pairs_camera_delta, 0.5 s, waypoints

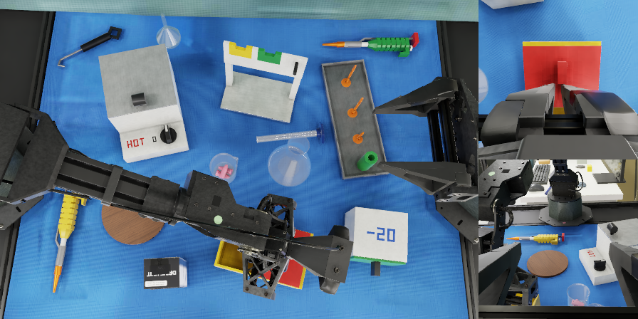R 184 -29 535, -100 -3 -3, 2 -95 32, 67. L 65 152 726, 22 32 92, -26 93 -26, 6. Camera 819, 1 -27 -96

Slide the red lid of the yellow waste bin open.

R: position x=+0 y=+0 z=+0 rotation rx=+0.1 ry=+0.0 rz=+0.0 | L: position x=+3 y=+1 z=-4 rotation rx=-0.6 ry=+0.7 rz=-0.3 grip=-1
